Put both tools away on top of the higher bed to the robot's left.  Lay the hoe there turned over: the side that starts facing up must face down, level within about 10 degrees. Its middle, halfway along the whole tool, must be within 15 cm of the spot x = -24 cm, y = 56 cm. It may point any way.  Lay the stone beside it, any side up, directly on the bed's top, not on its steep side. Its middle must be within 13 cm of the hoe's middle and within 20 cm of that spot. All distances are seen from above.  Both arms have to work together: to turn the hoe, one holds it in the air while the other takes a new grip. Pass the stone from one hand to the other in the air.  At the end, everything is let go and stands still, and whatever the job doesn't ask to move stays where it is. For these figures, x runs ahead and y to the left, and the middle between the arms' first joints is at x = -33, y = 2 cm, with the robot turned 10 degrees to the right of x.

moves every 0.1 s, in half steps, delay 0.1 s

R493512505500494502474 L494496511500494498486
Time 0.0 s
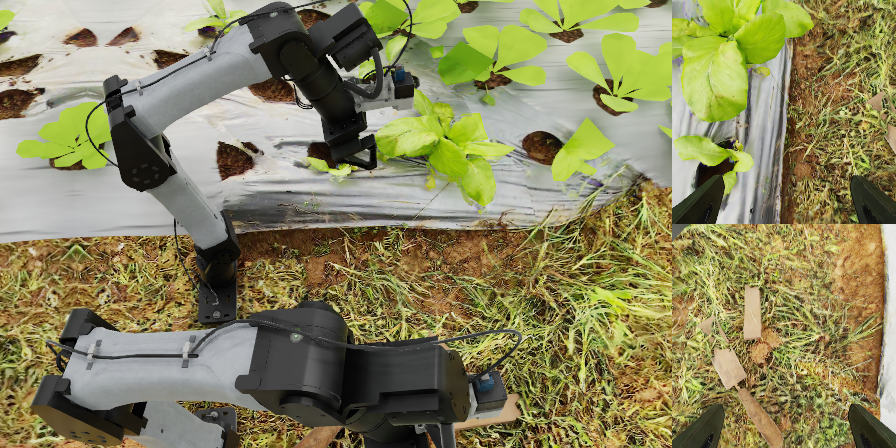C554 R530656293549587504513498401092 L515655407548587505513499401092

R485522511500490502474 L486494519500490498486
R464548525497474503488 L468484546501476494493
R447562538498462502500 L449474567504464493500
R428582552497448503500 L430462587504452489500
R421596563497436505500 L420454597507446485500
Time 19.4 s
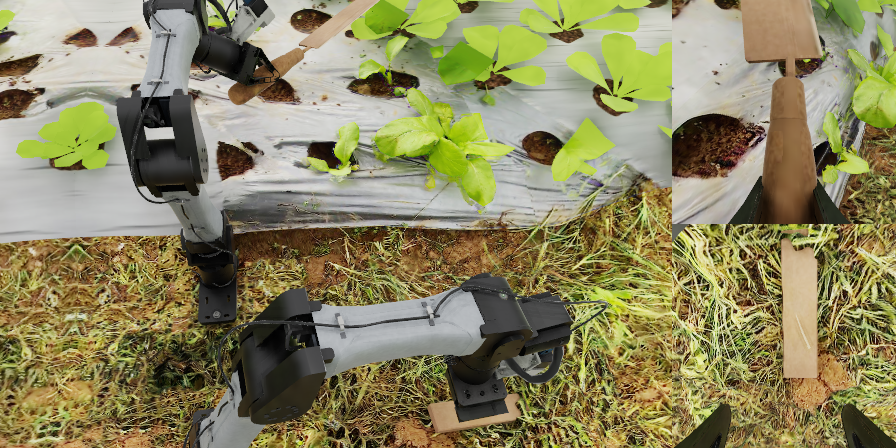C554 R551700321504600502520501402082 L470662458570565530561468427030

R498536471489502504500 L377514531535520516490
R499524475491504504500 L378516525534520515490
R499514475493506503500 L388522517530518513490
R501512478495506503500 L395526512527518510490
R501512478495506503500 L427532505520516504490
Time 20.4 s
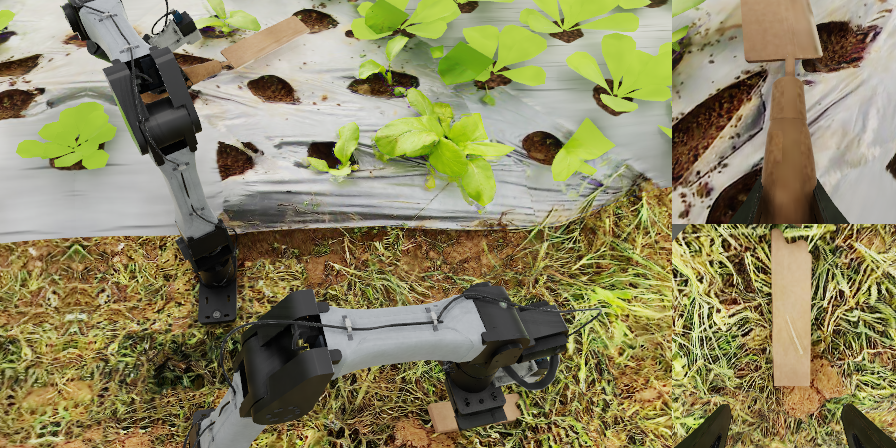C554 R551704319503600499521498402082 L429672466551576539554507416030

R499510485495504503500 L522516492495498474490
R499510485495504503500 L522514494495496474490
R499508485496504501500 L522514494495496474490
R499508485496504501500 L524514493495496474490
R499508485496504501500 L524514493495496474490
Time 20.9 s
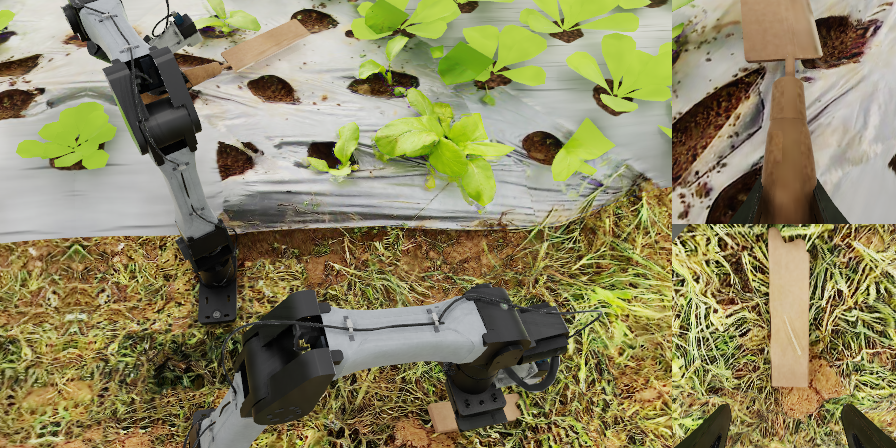C554 R551704318503600499521498402082 L429673466551577539553508416030

R499506485 L524514493495496474490
R499506487 L524512493495496474490
R501504488 L524512493495496474490
R500502490 L524512493495496474490
R500502492 L524512493495496474490
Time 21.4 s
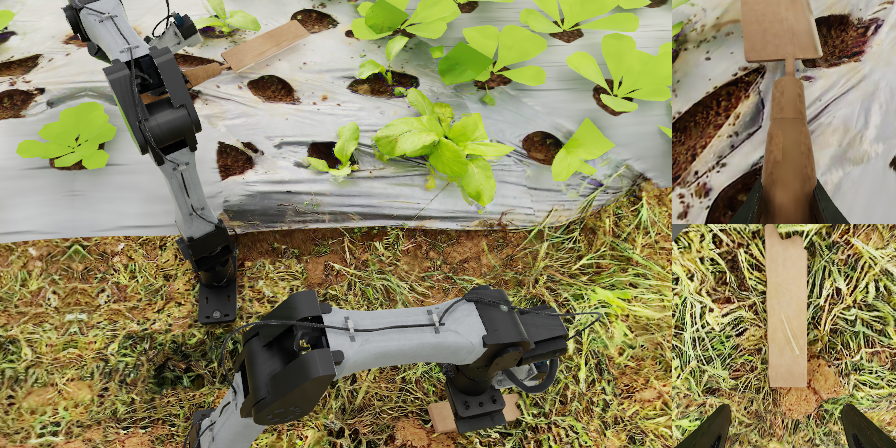C554 R551705318502600498521497402082 L429673466551577539553508416030

R500502492 L524512493496496472490
R500502492 L524512493496496472490
R500502492 L521504496497496475490
R500502492 L521500498499496477490
R502502492 L521500498499496477490
R501500494 L521500498499496477490
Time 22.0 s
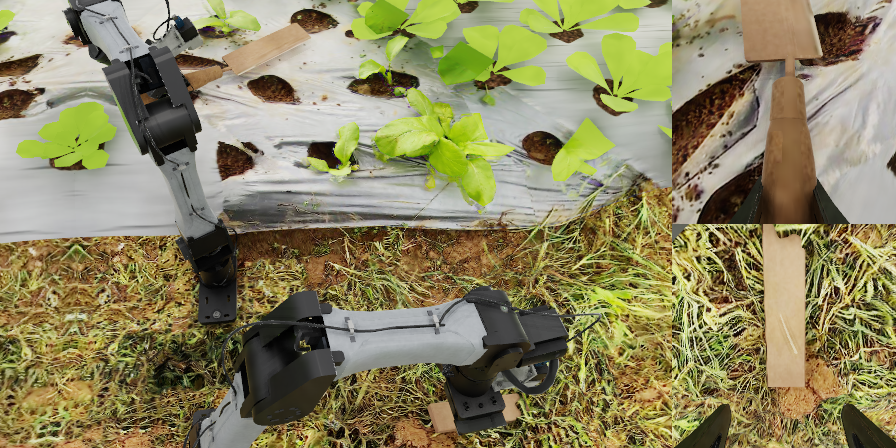C554 R551705317502600497521497402082 L429674465552577538553506415030

L521500498499496477490
L521500498499496477490
L518500500498496479490
L514496501500496482490
L510496500501498488490
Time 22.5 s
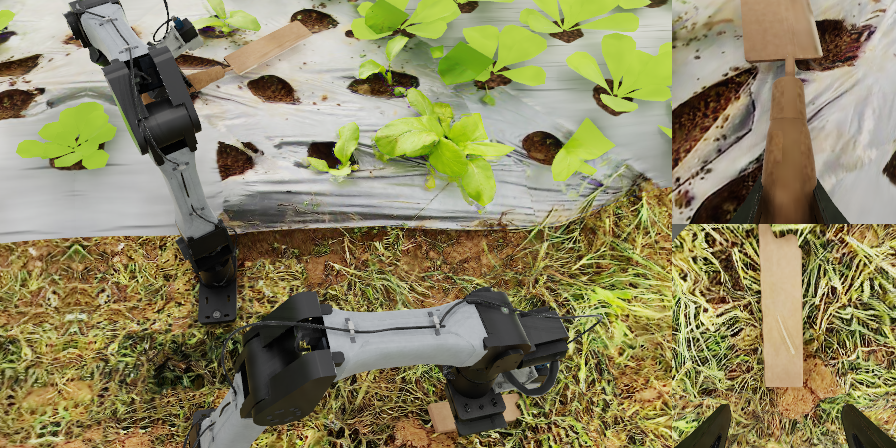C554 R551705317502600497520496402082 L430675465555574538554503416030

L508496500500498490490
L508498500500498492490
L508498500500498492490
L508498500500498492490
L508496500500498492490
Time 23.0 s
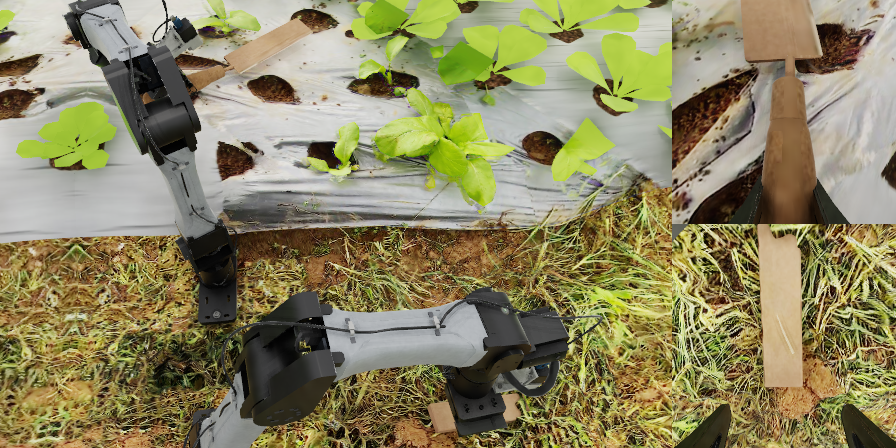C554 R551705317502600497520496402082 L431675465556573538555502416030

L508496500500500492490
L508496500500500492490
L508496502500500492490
L506496501502500492490
L506494501501500494490
L508494502501500494490
L508494502501500494490
R500510500 L506502499
R498520500498498500500 L506510499499500496490
R496544501496494499500 L507524497
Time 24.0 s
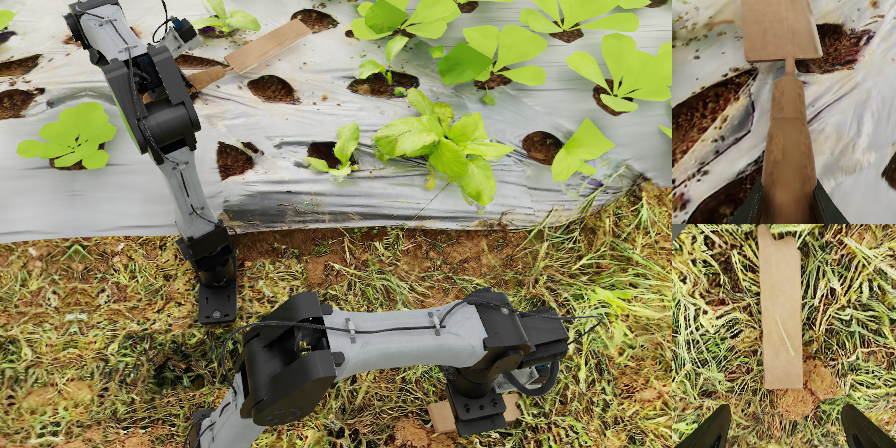C554 R551705317503600497520496402082 L431676465557573538555501416030

R492562500495492497500 L504536499498500500490
R489570502494492499500 L504540499
R485570501494492501500 L505538497496500501490
R491554502496492499500 L507532497
R491548504496492501500 L506526499
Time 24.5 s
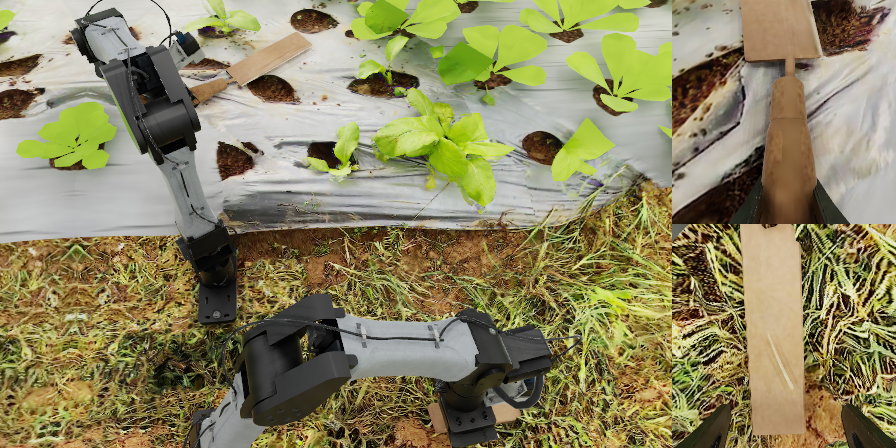C554 R551718315506600495520493402082 L430683464556574537555500416030

R491532506497492503500 L506518499
R492522509497494503500 L505520497
R494512509500494502500 L503520495
R496508509500494502500 L503518495495502503490
R494506509500494502500 L503518495493502503490
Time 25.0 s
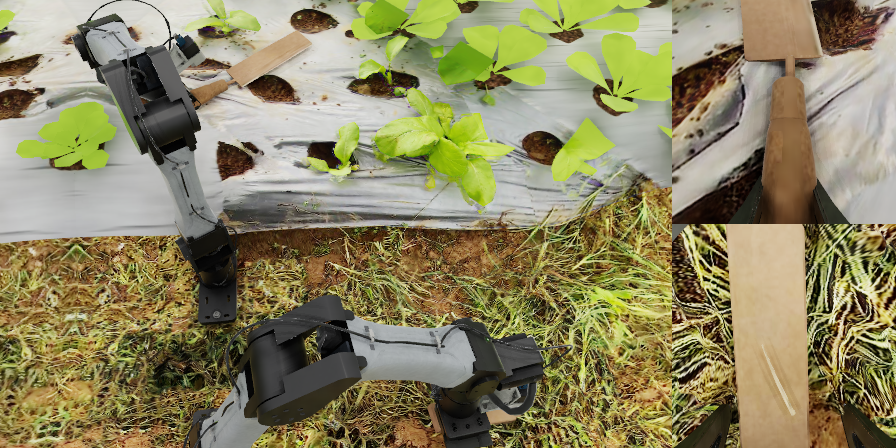C554 R551723315506600493520492402082 L431684465558572539555500417030

R496506511500494502500 L504518493493502505490
R496504509500494502500 L503518495493502505490
R496504509500494502500 L503518495493502505490
R496504509500494502500 L501518494493502505490
R496504509500494502500 L503518495493502505490
R496504509500494502500 L503518495493502505490
R496504509500494502500 L503518495495502505490
R496502509 L503518495493502505490
R497500505 L504518493493502505490
R499500504 L501518494493502505490
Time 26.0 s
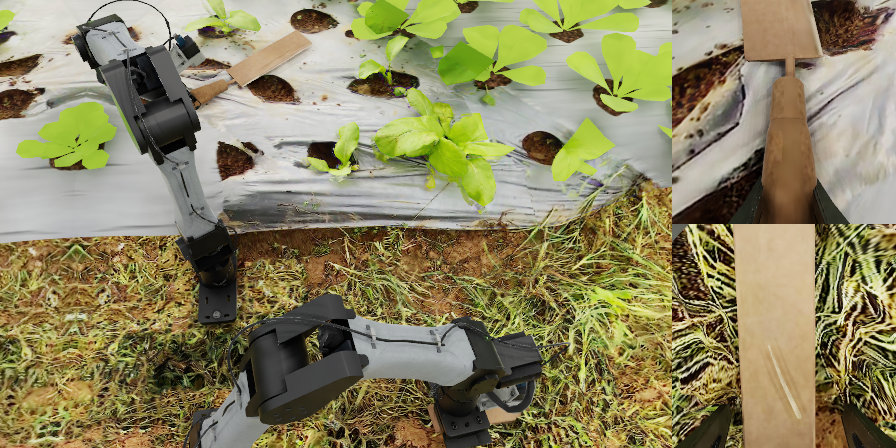C554 R550724316505600493522492403082 L431684465558572539555500417030

L501518494493502505490
R499500504 L504518493493502505490
R499500504 L504518493493502505490
R499498504 L504518493493502505490
L503518495493502505490
L501518494493502505490
L502518492493502505490
L501518494493502505490
R500498502500500500460 L501518494493502505540
R500498502500500498460 L501518494493502505540
R498498510504500499460 L502516492493502505540
R493500521510498502460 L502516492493500505515
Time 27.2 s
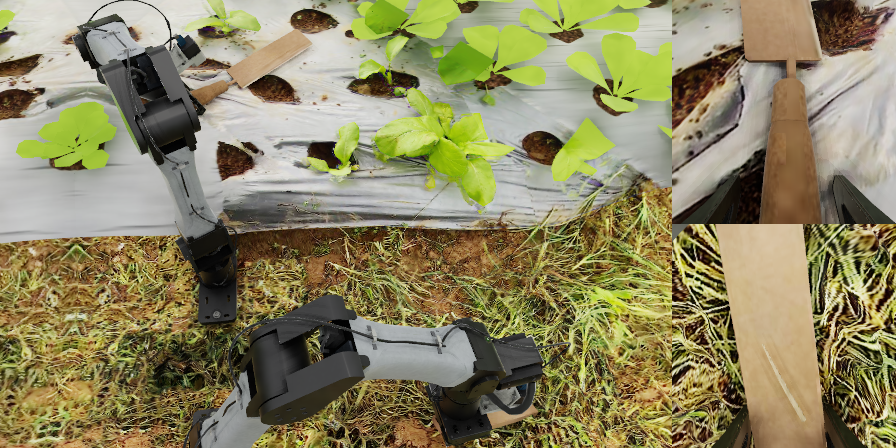C554 R551724313506599488523487403050 L431685465558572538555500416073

R493500521510498502460 L499516494493500505509
R493500521510500502460 L498516491493500505500
R493500521510500502490 L498516491493500505500
R493500521510500502490 L498516491493500505500
R493500521510498502490 L498516491493500505500
R493486521510498502490 L498500491493500505500
R492470521510498502490 L498482491493500505500
R493434523513500499490 L514450493491498502500
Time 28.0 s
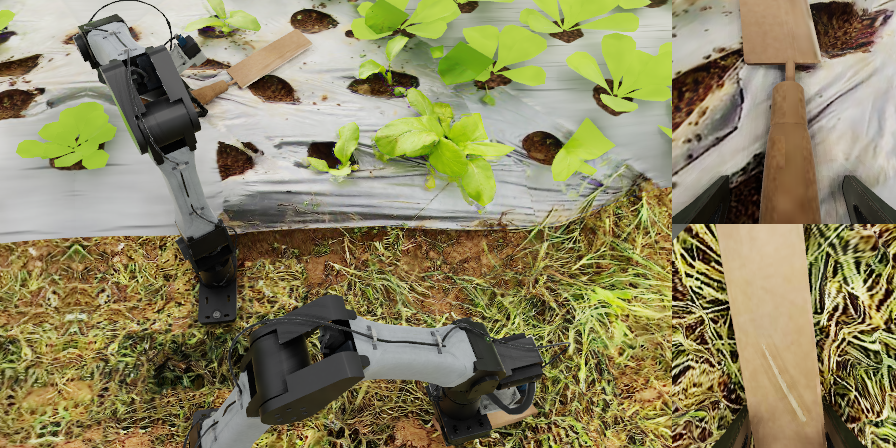C554 R551724313506599488523487403050 L431684465558572538555500416082

R493400525513502497490 L529418498494496499500
R501378541525510487490 L563402501498490491500
R521364554533516472490 L595400496497484483500
R538362559542526458490 L630410483490482469500
R536368563546530457490 L651422475484478458500
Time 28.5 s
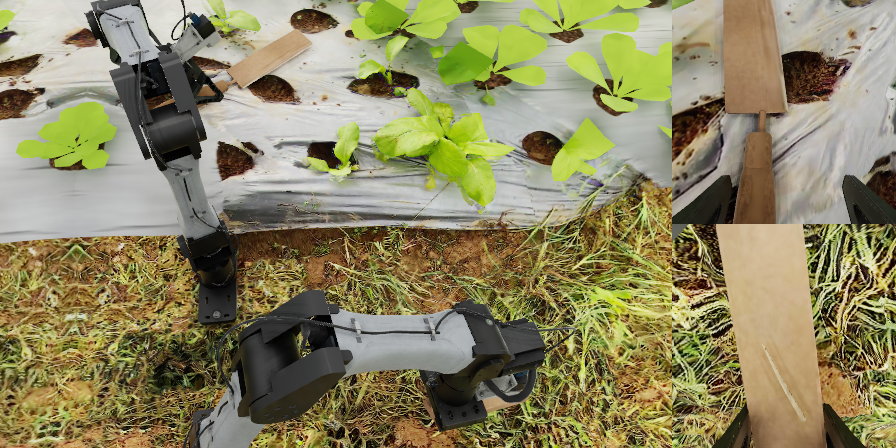C554 R547711319504600498519497402050 L447670463563569536556492417082

R528382569553534460490 L658444458472480449500
R521394574559534463490 L662454442459482442500
R508402575564534471490 L655460427451488441500
R496404575566530477490 L649462415445492441500
R494398576570526480490 L639466403438498444500
